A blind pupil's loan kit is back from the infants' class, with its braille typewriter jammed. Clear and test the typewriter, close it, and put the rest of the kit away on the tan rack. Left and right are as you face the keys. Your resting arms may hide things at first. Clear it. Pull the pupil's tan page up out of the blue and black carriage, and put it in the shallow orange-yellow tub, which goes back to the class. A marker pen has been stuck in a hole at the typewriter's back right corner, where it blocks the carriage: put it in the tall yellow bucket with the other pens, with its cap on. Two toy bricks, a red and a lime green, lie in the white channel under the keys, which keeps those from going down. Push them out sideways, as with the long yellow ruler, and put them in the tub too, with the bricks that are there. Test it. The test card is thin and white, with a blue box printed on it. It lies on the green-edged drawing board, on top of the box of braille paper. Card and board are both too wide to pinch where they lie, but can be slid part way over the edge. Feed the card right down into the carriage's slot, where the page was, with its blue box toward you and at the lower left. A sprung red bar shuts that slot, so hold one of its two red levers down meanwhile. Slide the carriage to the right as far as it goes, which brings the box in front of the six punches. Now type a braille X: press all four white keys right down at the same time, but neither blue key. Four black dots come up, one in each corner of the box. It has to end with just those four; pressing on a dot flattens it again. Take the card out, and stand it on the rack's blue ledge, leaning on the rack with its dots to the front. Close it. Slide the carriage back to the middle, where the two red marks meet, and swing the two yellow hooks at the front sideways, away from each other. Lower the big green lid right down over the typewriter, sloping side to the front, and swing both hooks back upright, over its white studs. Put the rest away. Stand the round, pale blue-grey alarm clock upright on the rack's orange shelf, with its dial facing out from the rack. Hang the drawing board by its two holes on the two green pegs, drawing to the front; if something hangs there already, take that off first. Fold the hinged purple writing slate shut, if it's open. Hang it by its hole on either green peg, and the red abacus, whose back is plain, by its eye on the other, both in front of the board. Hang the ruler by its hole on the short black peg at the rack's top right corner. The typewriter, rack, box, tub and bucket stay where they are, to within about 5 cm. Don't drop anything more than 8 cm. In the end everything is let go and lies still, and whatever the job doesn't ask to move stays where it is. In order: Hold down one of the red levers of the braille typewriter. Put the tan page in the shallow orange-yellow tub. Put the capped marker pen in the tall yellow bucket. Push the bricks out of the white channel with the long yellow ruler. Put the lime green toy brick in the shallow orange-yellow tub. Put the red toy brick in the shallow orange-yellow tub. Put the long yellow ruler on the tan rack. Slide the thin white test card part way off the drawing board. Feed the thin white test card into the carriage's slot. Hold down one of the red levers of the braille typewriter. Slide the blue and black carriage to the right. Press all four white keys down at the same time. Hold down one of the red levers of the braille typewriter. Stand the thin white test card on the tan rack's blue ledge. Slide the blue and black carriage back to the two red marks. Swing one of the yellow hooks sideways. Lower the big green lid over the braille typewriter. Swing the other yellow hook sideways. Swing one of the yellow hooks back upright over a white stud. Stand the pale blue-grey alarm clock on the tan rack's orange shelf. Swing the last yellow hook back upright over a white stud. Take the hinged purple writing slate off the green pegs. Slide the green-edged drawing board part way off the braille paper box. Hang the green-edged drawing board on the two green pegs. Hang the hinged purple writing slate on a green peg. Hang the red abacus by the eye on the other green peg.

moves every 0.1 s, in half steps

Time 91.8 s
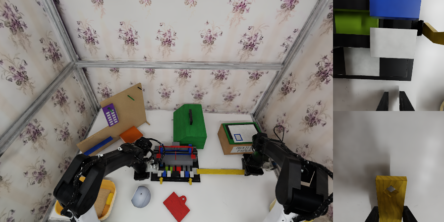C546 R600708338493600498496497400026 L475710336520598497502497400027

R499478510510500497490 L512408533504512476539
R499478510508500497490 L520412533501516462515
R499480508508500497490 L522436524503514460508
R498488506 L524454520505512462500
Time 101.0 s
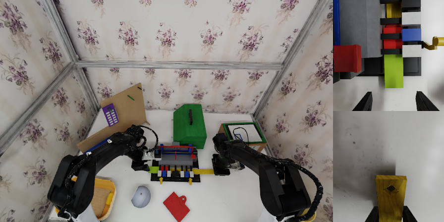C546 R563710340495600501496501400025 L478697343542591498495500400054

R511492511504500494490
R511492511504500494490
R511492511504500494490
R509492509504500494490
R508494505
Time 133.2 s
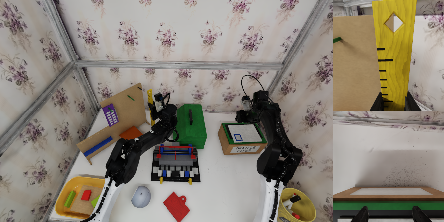C546 R608679402497587549600502501050 L475652416438503579579500562025

R501502490494498494500 L455508511498482502490
R498500494496496496500 L476512504496490504490
R498498496 L488518499494492504490
R496498498 L492522499492494505490
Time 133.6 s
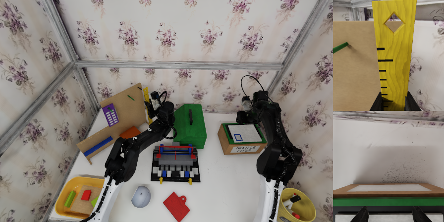C546 R608680401498588547600501501050 L472650417435502576576497565025

L492524499492494507490
L492524501492494507490
R500506500 L494522500492496505490
R498504502 L494516500494496504490
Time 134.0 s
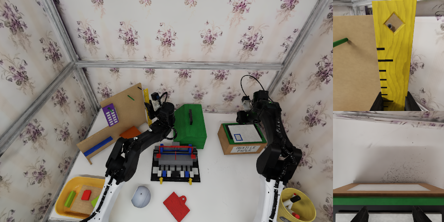C546 R608679401498589546600501503050 L471653417434502575575500566025

L494506500
L496502500
hold
hold
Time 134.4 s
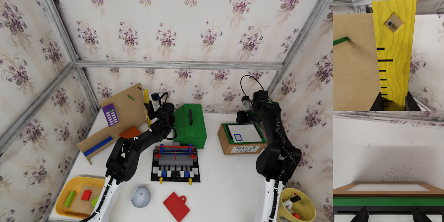C546 R609680401498589546600501503050 L471654417433502574574501567025

hold
hold
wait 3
L496498504
L493498509
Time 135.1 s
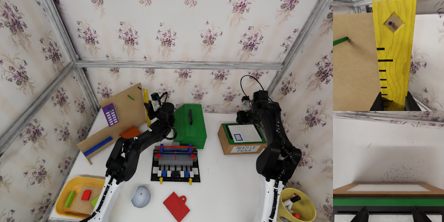C546 R609679401498589546600501503050 L471653418433502574574501567025

L489500511
L489502513
L489504515
L493502515
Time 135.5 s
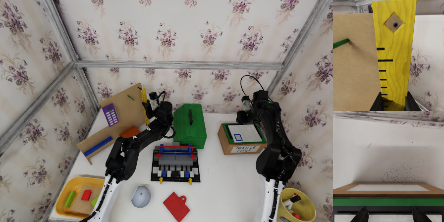C546 R609679401498589546600501503050 L468653419431502573573501569025

L493502515
L495502516
L495504516
L495504516
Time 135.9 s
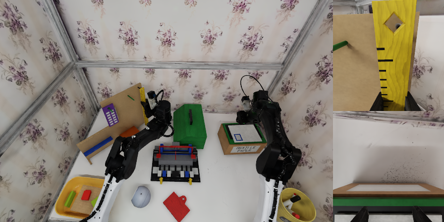C546 R609679401498589546600501503050 L466653420431502572572501569025

L495506516498506500490
L497504516
L501504512
L505502510
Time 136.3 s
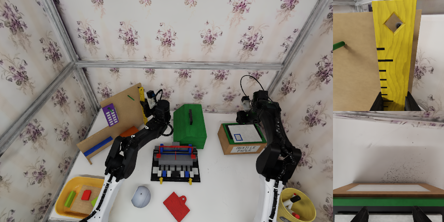C546 R608679401498589546600501503050 L465654422431502572572501569025

L503502508
L503502508
L503504508
L503504508
L503504508
L500502506
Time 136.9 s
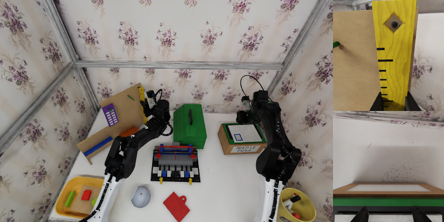C546 R608679401498589546600501503050 L465654423432503574574502567025

hold
L506498498
L506498496
L504498496
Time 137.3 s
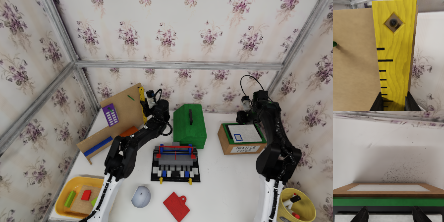C546 R608679401498589546600501503050 L464654423433503574574502567025

L504498496
L504498496
L504498498
L502498498
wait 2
L496498504
L493498509
L491498511
L491500513
L487502515
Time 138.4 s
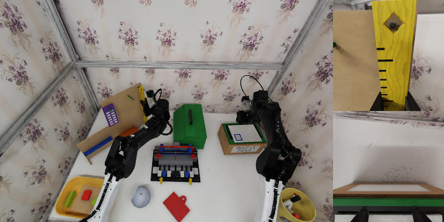C546 R608679401498589546600501503050 L465654424433503574574501567025

L485502515
L481502517
L481502519
L483502517
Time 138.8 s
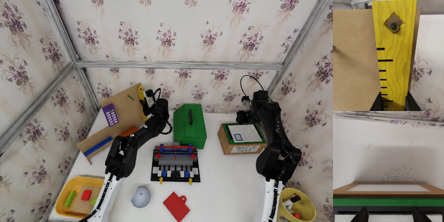C546 R608679401498589546600501503050 L464654425433502574574500567025

L487502513
L489502509
L491502509
L491502509
